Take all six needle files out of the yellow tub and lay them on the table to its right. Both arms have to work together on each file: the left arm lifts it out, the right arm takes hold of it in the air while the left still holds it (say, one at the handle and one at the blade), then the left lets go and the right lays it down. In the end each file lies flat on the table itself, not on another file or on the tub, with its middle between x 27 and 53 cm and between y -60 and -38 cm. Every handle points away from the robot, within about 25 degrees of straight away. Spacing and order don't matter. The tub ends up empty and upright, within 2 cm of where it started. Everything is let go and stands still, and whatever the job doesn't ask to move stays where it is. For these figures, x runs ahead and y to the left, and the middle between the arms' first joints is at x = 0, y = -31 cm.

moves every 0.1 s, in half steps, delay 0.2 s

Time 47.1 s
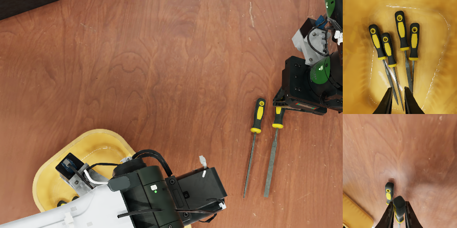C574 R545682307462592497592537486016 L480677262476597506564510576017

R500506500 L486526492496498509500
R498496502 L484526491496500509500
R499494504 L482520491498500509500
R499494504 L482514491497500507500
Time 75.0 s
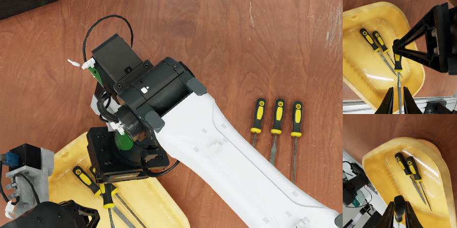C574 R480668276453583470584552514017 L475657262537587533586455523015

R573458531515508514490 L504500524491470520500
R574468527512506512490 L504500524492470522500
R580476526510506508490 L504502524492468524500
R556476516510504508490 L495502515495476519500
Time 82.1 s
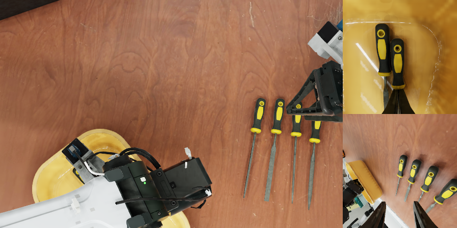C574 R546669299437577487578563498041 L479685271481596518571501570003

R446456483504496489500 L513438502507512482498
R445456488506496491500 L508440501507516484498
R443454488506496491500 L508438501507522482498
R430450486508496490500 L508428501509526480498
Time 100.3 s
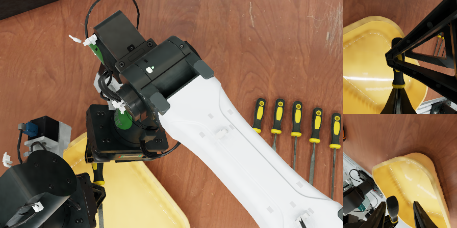C574 R475663281451584475584553512041 L476662270545584530586450510005

R483492505507498507500
R485494505507498505500
R488494502505498503500
R494494501
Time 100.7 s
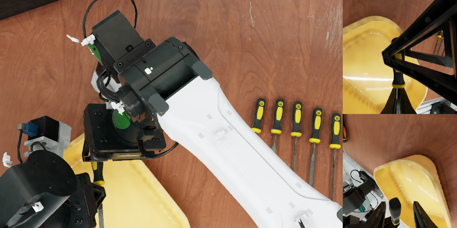C574 R473663282450583477583554513041 L476662270545584530586450510005

R498496502
R501496504
R501496504
R501496504
R501496504
R500496502
hold
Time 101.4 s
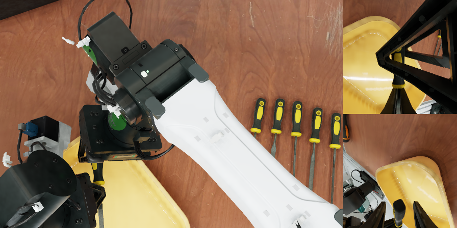C574 R473662282449583477583554514041 L476662270545584530586450510005

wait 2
R504498499
R506496499
R506496499
R506494497
R506494497
R506494497
R506494497
R504494497
R504494497
R504494497
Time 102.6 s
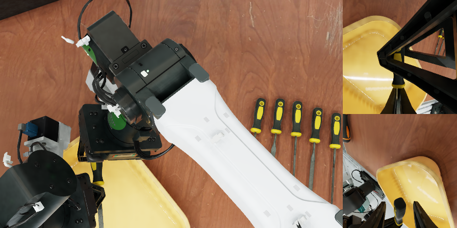C574 R473662282449583477583554514041 L476662270545584530586451510005

R502494498
R502494498
R502494498
R502494498
R502496498
hold
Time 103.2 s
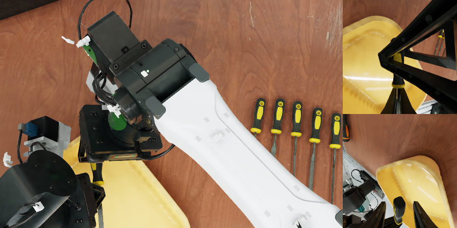C574 R473662282449583477583554515041 L476662270545584530586451510005

hold
hold
hold
hold
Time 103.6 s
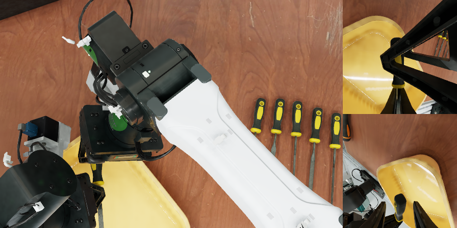C574 R473661281449583477583554515041 L476662270545584530586451510005

hold
R498504500502500502460
R498504500502500502460
R496502503502500502480
R499502504502500500483
R499502504502500500483
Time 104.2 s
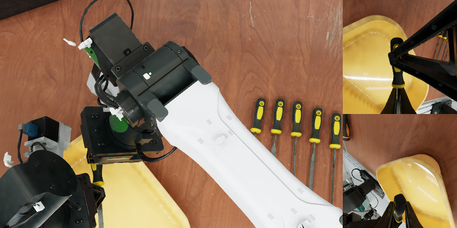C574 R473662281449583477582555515017 L476662270545584530587451510005

R499502504502500500483
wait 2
L500498500500500500514
L500498500500500500511
L500498500500500500509
hold
R496498501
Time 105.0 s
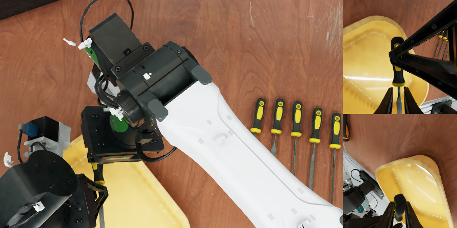C574 R473662281450584478583554515017 L476662270544584530587451510016

R496498499
L495490497
L491480494
R506500501 L484468491
R515500503 L480458491
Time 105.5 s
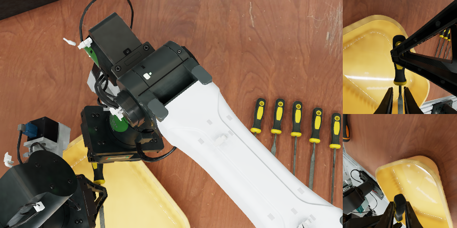C574 R473662282449583478583554515017 L475662269543585529587452510016

R536500506498504500490 L474458493
R558500506498506498490 L470464491
R579498508498508498490 L470472489500504500540
R586488513500508500490 L473476487500506500540
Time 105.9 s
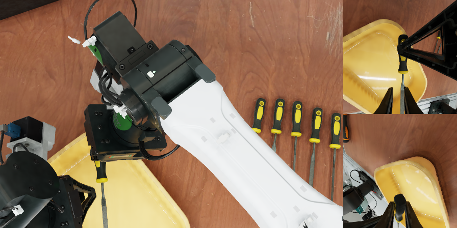C574 R477664282450584478584553513017 L471657269544584531586451512016

R577484510502506502490 L479478487500506498526
R577486508502506502490 L488480490500508498505
R580492504502504500490 L494482491500508498500
R586494503500504500490 L499484492500508498500
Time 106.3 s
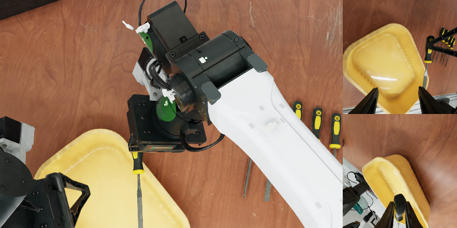C574 R491663286449584481585553508017 L466655268543585532586452513059

R563494501 L503484493502508498500
R563496499500502500490 L505484495501506496500
R568498496498502498490 L508486497501506496500
R582500495498504498490 L508486497501506496500
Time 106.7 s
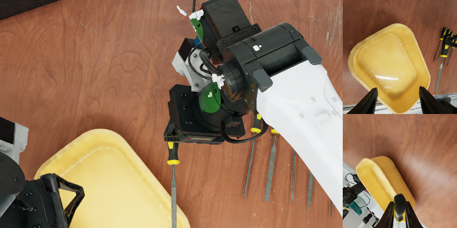C574 R503662290449585485585552505017 L464654268542585531587453513059

R566498494 L508486499501506496500
R570500493498504498490 L508488499501506496500
R570504491496502499490 L506492499
R582508491495504497490 L502496500
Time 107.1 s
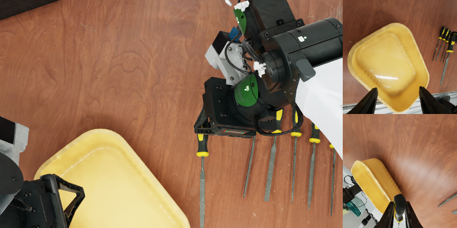C574 R514662292448585488585552503017 L465653268543585531587452511059

R565506490493502497490
R569508489495504497490
R571510489495502497490
R581516487495504497490
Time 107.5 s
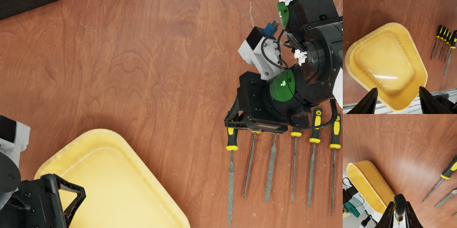C574 R525664295448585491585552500017 L465652267544584530587451510059

R567512488495502497490
R569518487493502497490
R569520487493502497490
R577528488493502497490
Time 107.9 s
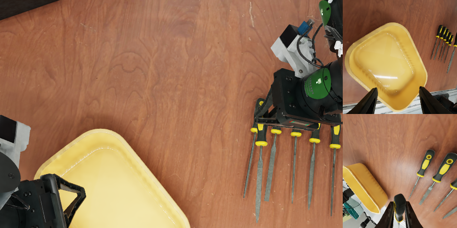C574 R537666297449586493586551497017 L465652267544584530587451510059

R565528486491502496490
R566536484489502496490
R566544484487502496490
R575552486486504499490
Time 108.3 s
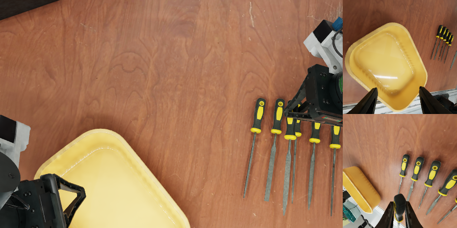C574 R548666299449586498586550496017 L465652267544584530587451510059

R564548484484504499490
R565546486486502499490
R565542490487502498490
R570540493489502498490
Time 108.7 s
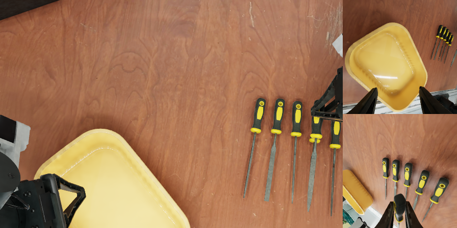C574 R560671300450587499586549491017 L465652267544584530587451510059

R559538491488502500490
R552538486488500500490
R540538487486500501490
R536536485486500501490
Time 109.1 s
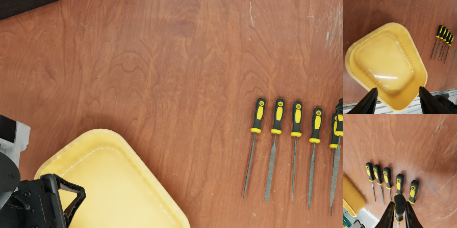C574 R570675302451587501587548489017 L465652267544584530587451510059

R532534484486500503490
R525530481486500503490
R514530479486498503490
R506532479486498503490
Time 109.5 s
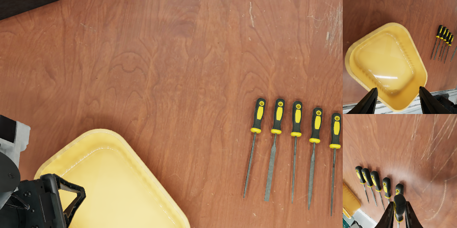C574 R576678304452588501587548489017 L465652267544584530587451510059

R502534477486498503490
R504534479488500502490
R504532479488500502490
R502534479488500502490
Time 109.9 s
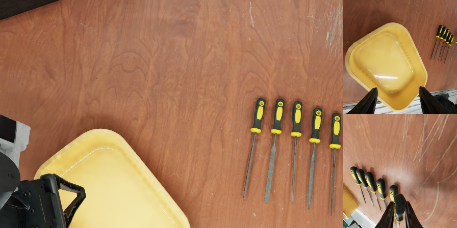C574 R577680304452588500587548489017 L465652267544584530587451510059

R498538478487500504490
R498536476487500504490
R495534474487500504490
R495530474487500504490
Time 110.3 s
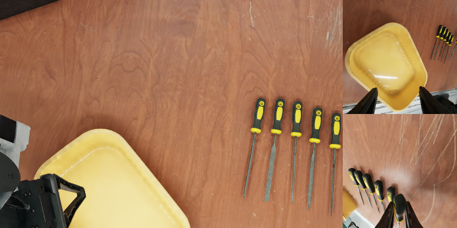C574 R578681304452588501587547490017 L465652267544584530587451510059

R495526474487502504490
R495526474487502504490
R495526474485502505490
R496522478487500504490
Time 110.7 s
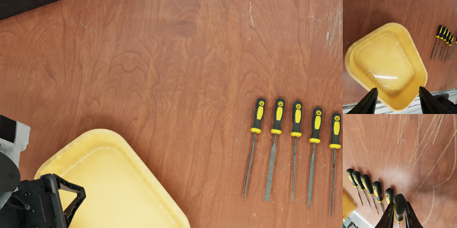C574 R578682304452588500587548490017 L465652267544584530587451510059

R497514484490500502490
R496504487494500501490
R497496492
R499494494
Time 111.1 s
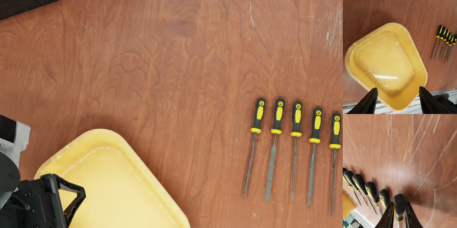C574 R578686302451587496587548487017 L465652267544584530587451510059

R500492500
R500492502
R500494502
R501494504
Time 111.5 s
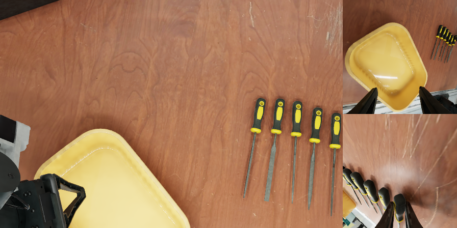C574 R578686300451587495586548486017 L465652267544584530587451510059

R501494504
R501494504
R501494504
R501494504
R501494504
R501494504
R501494504
R501494504
R501494504
R501494504
R500496502
R500496502
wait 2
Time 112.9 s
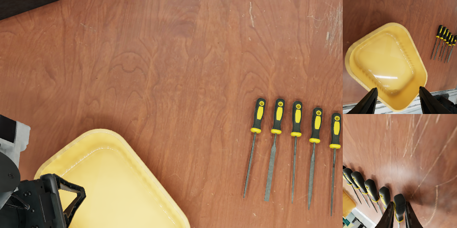C574 R578685301451587496587548487017 L465652267544584530587451510059

R500508500498500500490
R500512498496500501490
R497520496494500503490
R497526492492500503490
R497528492491500504490
R496530491491500504490
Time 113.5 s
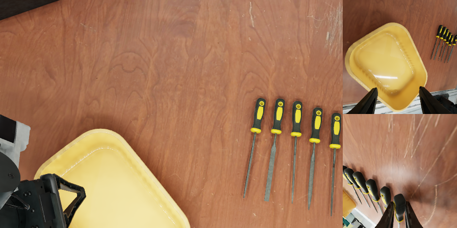C574 R578685301451587496587548487017 L465652267544584530587451510059

R498526490491500504514
R500524488491500504500
R504516489491500504500
R508510488491500504491
R515496491492500501490
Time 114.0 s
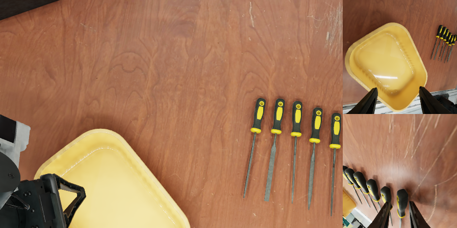C574 R578684301451587496587548487029 L465652267544584530587451510059

R520486488492500501494
R517460483495504497500
R514436475500506490500
R507426470505510485540
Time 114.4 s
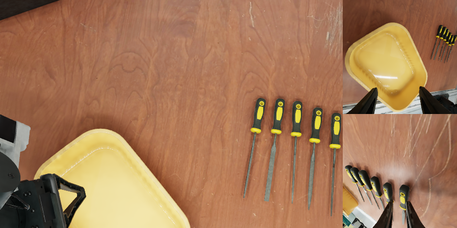C574 R581680302452588497587547486020 L465652267544584530587451510059

R500420467511512482540
R499452472507512484521
R501484484504510487500
R503514495499506492500
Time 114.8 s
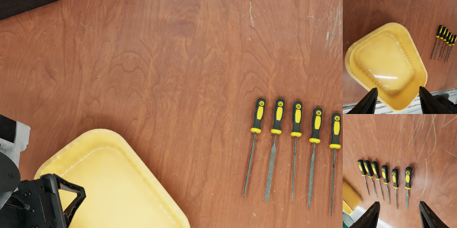C574 R582664298460591506590541485059 L465652267544584530587451510059

R500526500495504495500
R498524500
R496522501
R496520499
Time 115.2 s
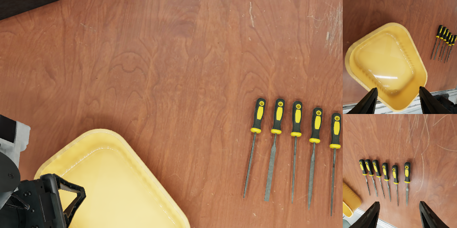C574 R582663297463593508591538483059 L465652267544584530587451510059

R496520499
R498518498
R498512500
R500510500
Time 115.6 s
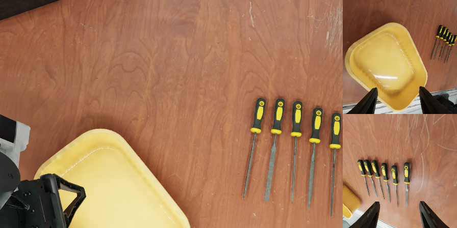C574 R582665297464593507591537482059 L465652267544584530587451510059

R500508500
R500508500
R500508498
R500508498
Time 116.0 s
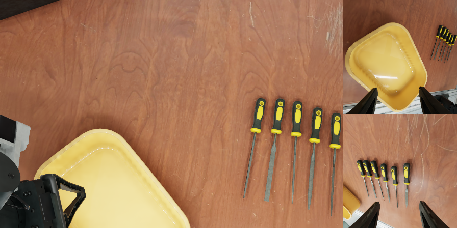C574 R582665297464593508591537482059 L465652267544584530587451510059

R500506498
R500506500
hold
hold
hold
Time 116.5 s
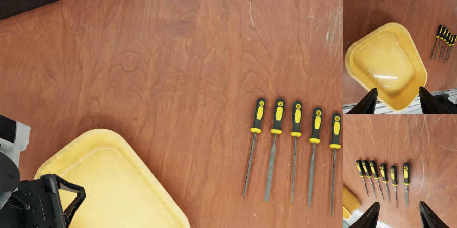C574 R582666297464593507591537482059 L465652267544584530587451510059

hold
hold
hold
hold
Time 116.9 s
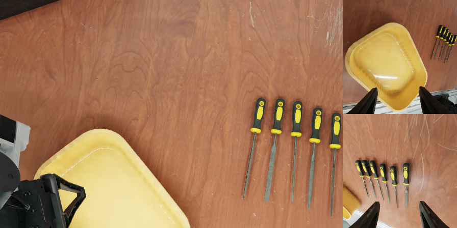C574 R582666297463593507591537482059 L465652267544584530587451510059

hold
hold
hold
hold
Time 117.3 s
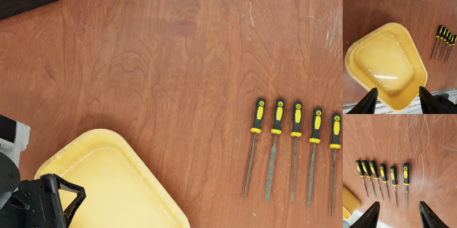C574 R582666297463593507591537482059 L465652267544584530587451510059

hold
hold
hold
hold
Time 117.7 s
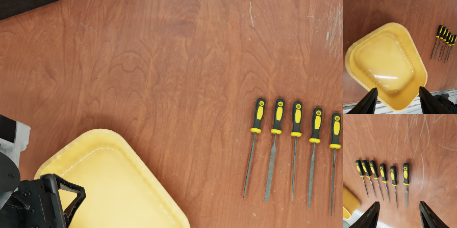C574 R582666297463593507591537482059 L465652267544584530587451510059

done
